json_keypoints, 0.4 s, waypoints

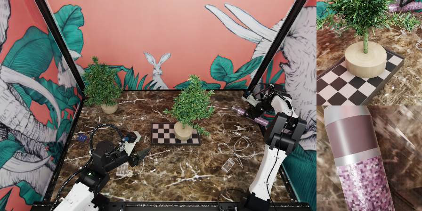R 514 -484 59, 41 15 -90, 62 -77 15, 72. L 221 120 212, 60 -76 -25, -78 -62 1, 61. Camera -116 55 880, 64 0 -77, 0 -100 0
{"right": {"points": [464.3, -502.8, 166.8, 485.6, -449.0, 52.1, 542.5, -519.7, 66.2]}, "left": {"points": [149.1, 210.8, 241.8, 189.1, 94.3, 212.0, 252.9, 144.7, 211.4]}}

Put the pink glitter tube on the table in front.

{"right": {"points": [467.8, -508.3, 131.7, 491.3, -454.8, 17.5, 546.5, -525.6, 31.8]}, "left": {"points": [149.1, 210.8, 241.7, 189.5, 94.6, 212.1, 252.5, 144.3, 211.5]}}
